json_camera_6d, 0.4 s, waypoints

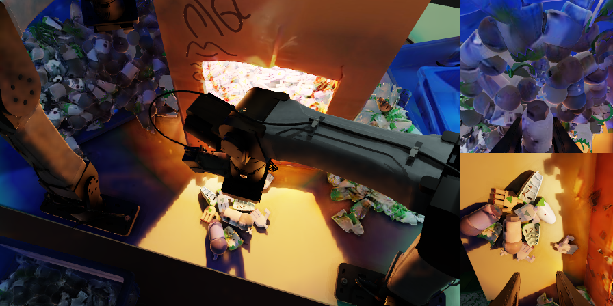R 31 63 646, 1 42 91, 28 -87 40, 39. L -244 -269 736, -13 14 98, 98 -14 15, 31. Camera 717, 0 -43 -90
{"right": {"position": [0.031, 0.063, 0.646], "rotation": [-0.959, -0.251, 0.130, 0.283, -0.872, 0.399], "gripper": 0.039}, "left": {"position": [-0.244, -0.269, 0.736], "rotation": [-0.163, -0.980, 0.116, 0.978, -0.145, 0.149], "gripper": 0.031}}

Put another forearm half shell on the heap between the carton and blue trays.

{"right": {"position": [0.033, 0.074, 0.649], "rotation": [-0.964, -0.228, 0.139, 0.266, -0.869, 0.418], "gripper": 0.038}, "left": {"position": [-0.247, -0.269, 0.747], "rotation": [-0.186, -0.974, 0.129, 0.972, -0.163, 0.168], "gripper": 0.026}}
